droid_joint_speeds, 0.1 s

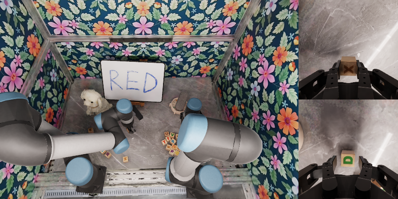R joints -192 -87 146 -149 -90 53, 348 -244 44, 0 0 -100, -91 -42 0, 46. L joints -236 -98 144 -136 -90 -5, 287 116 92, 0 0 -100, -78 -63 0, 28. Camera -152 -16 1115, 55 1 -84, 5 -100 2

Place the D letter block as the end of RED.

[0.00, 0.02, 0.01, -0.03, 0.00, 0.00, 0.46, -0.29, 0.51, -0.31, -0.18, 0.01, 0.76, 1.00]
